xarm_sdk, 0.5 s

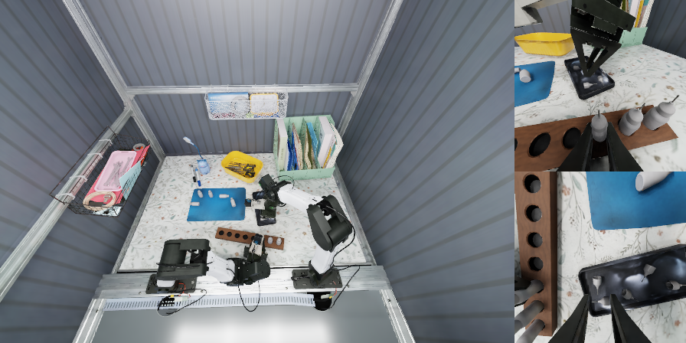R 277 -93 60, 2 30 -95, 99 -11 -1, 27. L 158 -76 40, 88 -34 -34, -36 -93 1, 20. Camera -130 -60 892, 63 -1 -77, -3 -100 -1
right.set_servo_cartesian([277.2, -93.0, 60.1, -179.2, -17.4, 83.2])
right.set_gripper_position(247)
left.set_servo_cartesian([157.8, -76.0, 40.1, 179.1, -70.4, -20.1])
left.set_gripper_position(178)

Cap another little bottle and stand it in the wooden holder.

right.set_gripper_position(252)
left.set_servo_cartesian([157.9, -77.4, 39.3, 180.8, -70.2, -21.6])
left.set_gripper_position(135)
